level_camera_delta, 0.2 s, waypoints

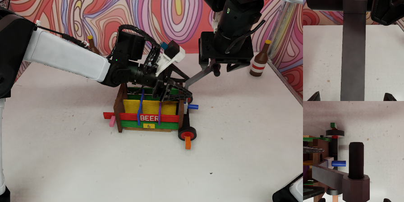R 153 275 417, 4 91 41, 100 0 -9, 55. L 89 354 444, 96 27 -9, -9 -1 -100, 65. Camera 495, -2 68 74, 100 3 0

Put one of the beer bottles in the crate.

R500491495500500500501 L500500500500500500501
